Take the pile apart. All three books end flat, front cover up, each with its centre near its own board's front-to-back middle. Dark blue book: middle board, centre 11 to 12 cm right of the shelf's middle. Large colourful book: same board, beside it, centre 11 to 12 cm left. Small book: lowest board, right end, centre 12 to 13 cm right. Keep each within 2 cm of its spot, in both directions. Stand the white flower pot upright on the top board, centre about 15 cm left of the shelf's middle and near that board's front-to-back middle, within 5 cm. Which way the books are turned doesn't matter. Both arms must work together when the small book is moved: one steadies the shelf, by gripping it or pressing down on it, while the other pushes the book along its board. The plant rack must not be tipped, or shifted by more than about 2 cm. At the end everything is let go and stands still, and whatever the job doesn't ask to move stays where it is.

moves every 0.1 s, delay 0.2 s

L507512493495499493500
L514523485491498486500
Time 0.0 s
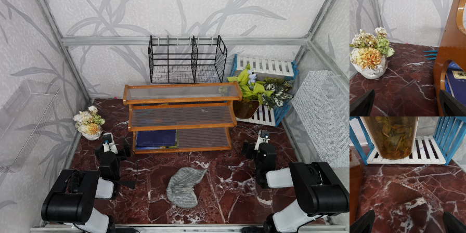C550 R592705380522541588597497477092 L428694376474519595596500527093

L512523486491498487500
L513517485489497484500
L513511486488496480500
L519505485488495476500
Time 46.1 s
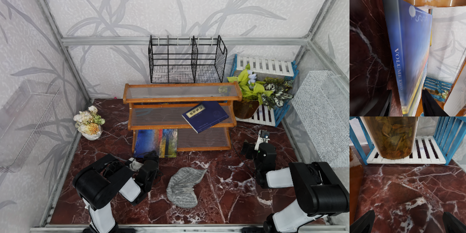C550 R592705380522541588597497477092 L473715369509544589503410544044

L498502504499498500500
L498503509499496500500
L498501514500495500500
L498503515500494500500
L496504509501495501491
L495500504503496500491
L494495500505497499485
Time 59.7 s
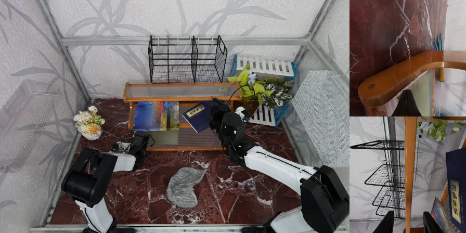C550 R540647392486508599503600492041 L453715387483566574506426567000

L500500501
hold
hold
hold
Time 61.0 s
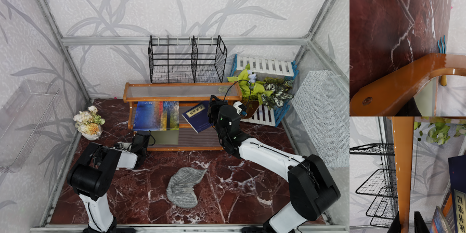C550 R540648401488509599502600491009 L452718390482566573503426567000

R499499499501499499492 L497505496
R499499499501499499492 L504506496
L511506496499500501500
L518506496499502501500
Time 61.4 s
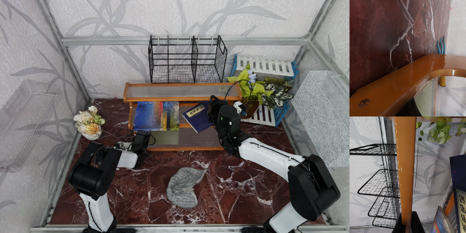C550 R540648401488509599501600491009 L452718390481566573503426567000

L526506496498504501500
L534507496497507500500
L538507496497508500500
L542508495497509500500
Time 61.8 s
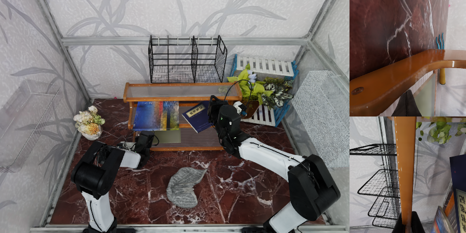C550 R540648401488509599501600491009 L458718391482564574505425566000

L545509495496510500500
L548510494496512500500
L549511494495512500500
L550511493495513500500
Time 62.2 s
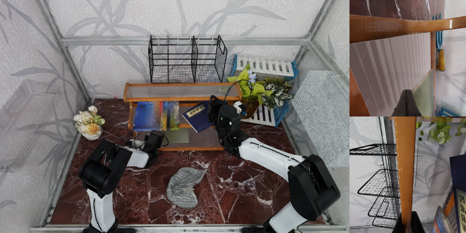C550 R540648401488509599501600491009 L469717392486563576510424565000

L551511493495513500500
L552511492495514500500
L551510493495514501500
L549509493496513501500
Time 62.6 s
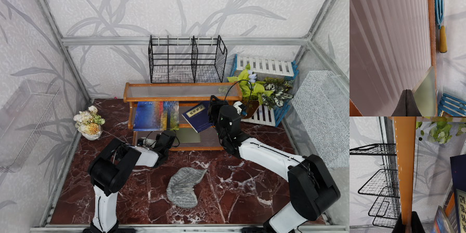C550 R540648401488508599501600492009 L483717393495564577517425563000

L547509493496513502500
L543509493496512502500
L540509493496511502500
L535509493496509502500
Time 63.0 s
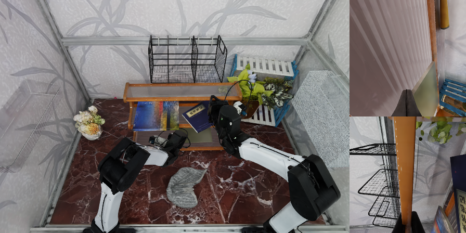C550 R540648401488508599501600492009 L500718394505564577524425561000

L531509493496508502500
L528509493497506502500
L526509493497504502500
L519508492497503501500
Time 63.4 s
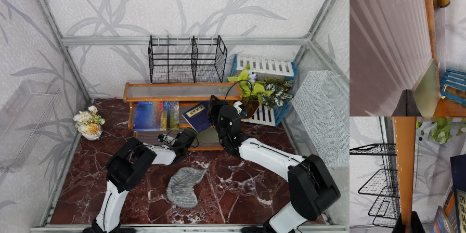C550 R540648401488508599501600492009 L509718394510564576528425560000

L512508492497503501500
L503503490497502501500
L499500490497501501500
L498497488497501501500
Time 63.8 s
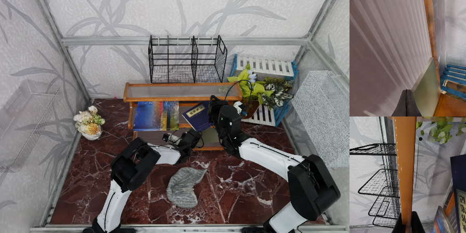C550 R540648401488508599501600492009 L514718394511564576529425559000

L497496488497501501500
L497494486
L497492485
L498490484
L498488485
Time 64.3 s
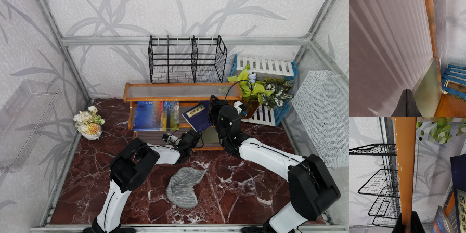C550 R540648401488508599501600492009 L513718393510566574530427561000

L500488488
L501488491
L502488493
L502489493
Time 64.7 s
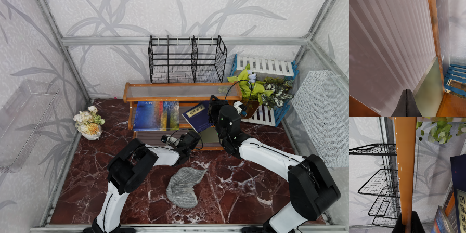C550 R540648401488508599501600492009 L512717391510567573532428562000

L502489494
L502489496
L501493498
hold
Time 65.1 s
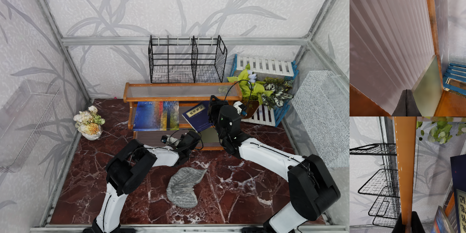C550 R540648401488508599501600492009 L512715389511567573531428562000

L499503499
L500502500
hold
hold
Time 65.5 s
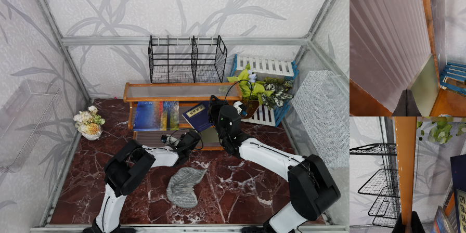C550 R540648401488508599501600492009 L512714389511567574530427561000

R501500500500500499514 L496491490503500499514
R501499500500500499514 L492481480506500498507
R501499500499501501511 L489470472509499497500
R503499499498503507519 L487461474511499497500
R504500499498504510518 L483462476511498498500
R505500499498504510510 L478469476508498501500
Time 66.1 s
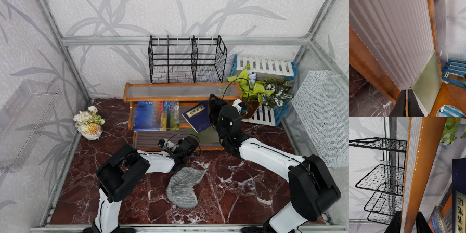C550 R539647401486508599511599494030 L509710379514564575532425558004

R505500492498504510500 L471477479505498505505
R506500486497504510500 L465482482503498509505
R507501480497504509500 L458487483500497513500
R506502486497504509500 L467494489500498512500
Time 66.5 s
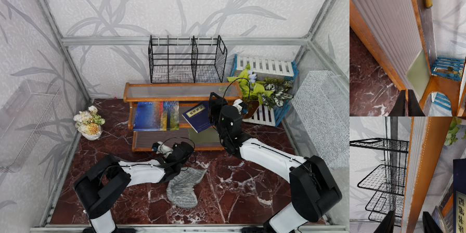C550 R539647400486507599511599494039 L503701372514560579531422554007

R507505486496504509505 L464497491498498513500
R508509484495503508505 L458499492497498515500
R508511480494503508500 L451498492496497516500
R513509476494502508500 L449494493495498516500
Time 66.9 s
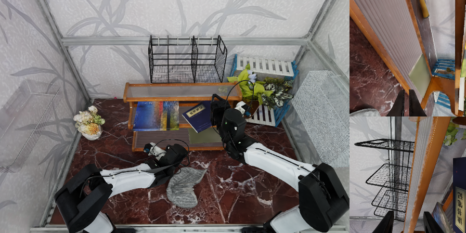C550 R541645394486507599511599495044 L493697366508562578537425555008

R518510476494502508500 L449495494494498516500
R521513476493502508500 L450499494493499517500
R526513477493502508500 L451500495491500516500
R530513477493503509500 L452500496490501516500
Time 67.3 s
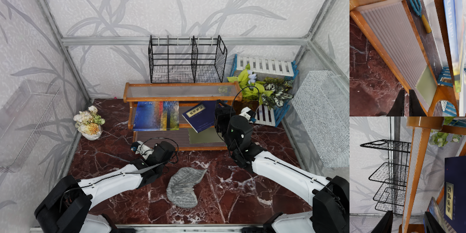C550 R544645386485508599512599494044 L480693365500563577542430558008

R532513479493503509500 L456500498490502515500
R533511479493503509500 L458497501490503514500
R533511479494503510500 L459493505490503512500
R533512480493503510500 L461489509491503511500
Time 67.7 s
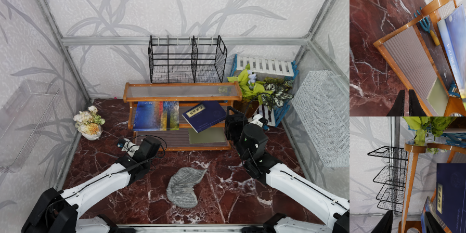C550 R553644378486509599512599493044 L465692365490568572548440564008

R521514488493502509500 L464485514492503510500
R509514496493502509500 L465485516492504509500
R500517502493501509500 L464487517491503509500
R500518503493501509500 L464490520490503509500
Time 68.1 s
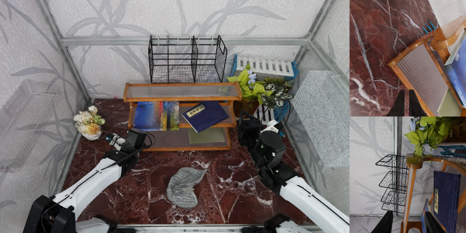C550 R563643371488508599510599493044 L452688368482573567552449569008

R500515503494502509500 L466492522490503509500
R500514503494502509500 L466491523490503508500
R501511503495502509500 L477494516492503506500
R501507502496502508500 L477495518493502506500
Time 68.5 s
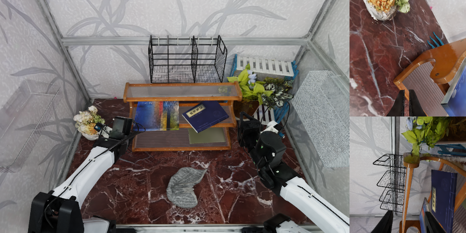C550 R563645371487510599510599491044 L439684374476576561554458573008

R501504501498502506500 L475497522492501506500
R501501501499501505500 L468495529492500507500
R502499500500501503500 L474496523494500506500
R502499500 L476499523494500506500
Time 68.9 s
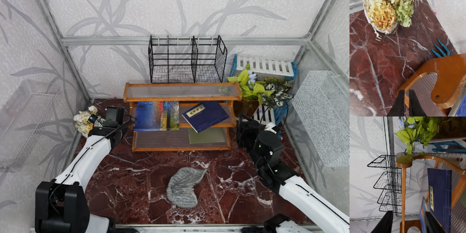C550 R563647372487514598505599487044 L431682380472578555555466576008

L475501526494500506500
L469501535494498507500
L474502526495498506500
L477505526495498507500
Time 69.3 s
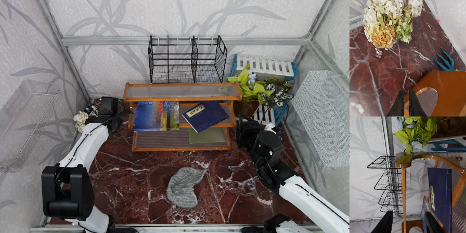C550 R563648372487514598502599486044 L423681390467580550555473579008

L477508529494498508500
L472510537494496509500
R500498500 L472516539494495510500
R500498500 L474518537494495509500
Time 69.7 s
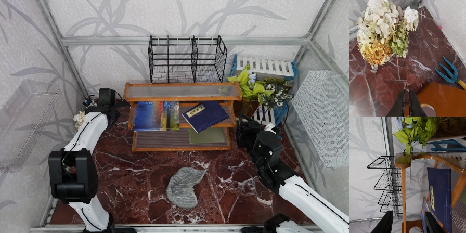C550 R563648372487514598502599486044 L419682398464580548555477580008

R500498500 L478517534494496509500
R500498500 L481512525496497507500
R500498500 L482510519496497507491
R500498500 L483509516496497506491
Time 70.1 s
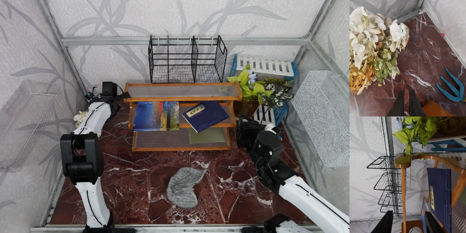C550 R563648372487514598502599486044 L414688411458580543554484583008

R500498500 L483508518497497506500
R500498500 L484511516496497506500
L485511511496498505500
L485510510496498505500
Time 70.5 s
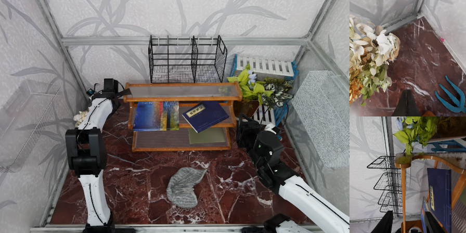C550 R563648372487514598503599487044 L412689417455579542553486583000

L486509508497498504500
L486508509497498504500
L486509508497498504500
L487509508497498504500
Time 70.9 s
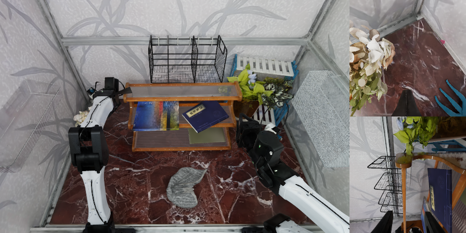C550 R563647372487513598503599487044 L411690420454579541553488584000

L487509504497498504500
L488508502497498504500
L489507501497498504500
L489507501497498504500
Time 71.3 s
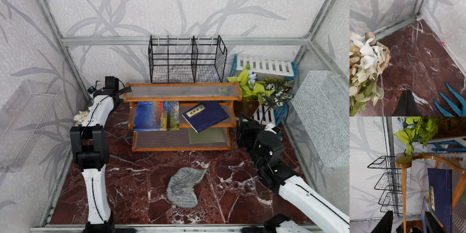C550 R563647372487513598503599487044 L411691422453579540553488584000

L489507502497498504500
L489507502498498503500
L491507501498498503500
L493505499
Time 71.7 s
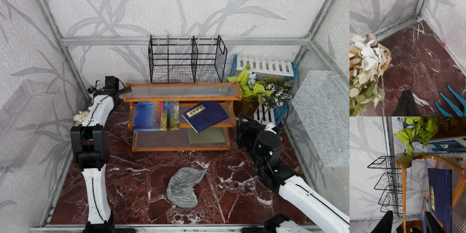C550 R563647372487513598503599487044 L410691422452578539553490584000

L497501500
hold
hold
hold
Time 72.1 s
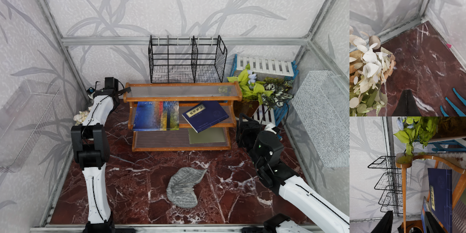C550 R563647372487513598503599487044 L408693422450578537552493585000

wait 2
L495504494500493499500
L489508487501485499500
L484511484502480499500
L481512484503478500500
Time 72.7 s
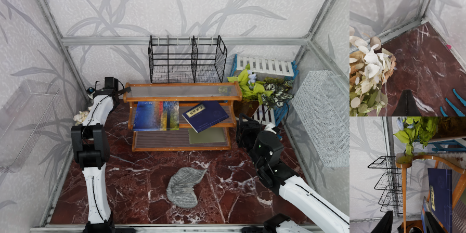C550 R563647372487513598503599487044 L407693421448578536549492587000

L482511485506479502500
L484509487509481503500
L492504487514485506500
L498494488520488508500
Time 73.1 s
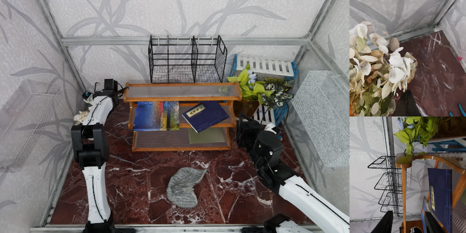C550 R563647372487513598503599487044 L402697417441576528532490594000

L504480488527492507500
L508466492534495506500
L510463494538497503500
L509466494539497501500
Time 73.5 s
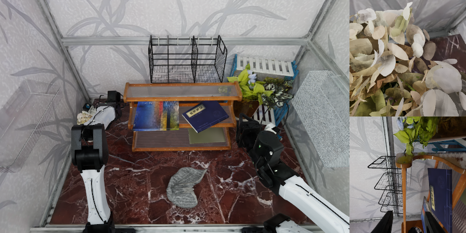C550 R563647372487513598503599487044 L401703410435570528525485596000

L507472492537496498500
L506476490536496497500
L504478488534496496500
L504479486533496495500
